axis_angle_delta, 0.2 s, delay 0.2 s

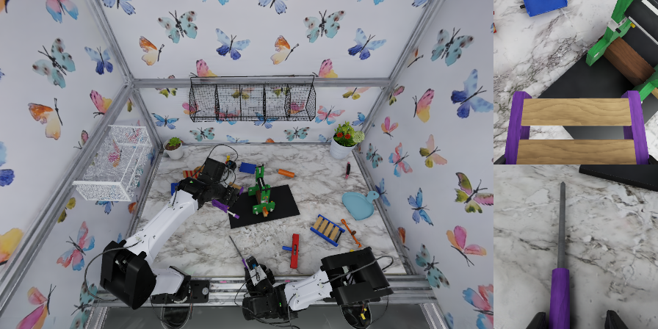R 76 50 14, 74 40 -54, 50 -87 4, 41. L 311 138 188, 48 -31 -82, -52 -85 2, 83. Camera -117 68 881, 63 0 -78, -1 -100 0

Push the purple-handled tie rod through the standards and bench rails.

right position: 0.1 1.1 0.0; rotation: 0.82 0.26 0.50 2.2; gripper: 3.3
left position: 0.0 0.0 0.0; rotation: 0.45 0.89 -0.02 0.1; gripper: 4.2
